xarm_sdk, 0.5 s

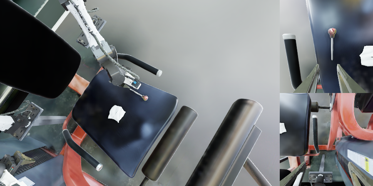R 275 -373 377, 45 -1 -89, 1 -100 2, 93. L 406 165 208, 55 1 -84, -2 -100 -3, 42. Camera 540 49 1072, -7 11 -99, 84 54 0
right.set_servo_cartesian([275.2, -373.1, 377.2, 178.6, -27.0, 1.5])
right.set_gripper_position(850)
left.set_servo_cartesian([406.0, 165.1, 208.3, -178.2, -33.1, -2.4])
left.set_gripper_position(386)

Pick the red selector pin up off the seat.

left.set_servo_cartesian([421.1, 149.7, 191.1, -178.4, -34.7, -1.2])
left.set_gripper_position(384)
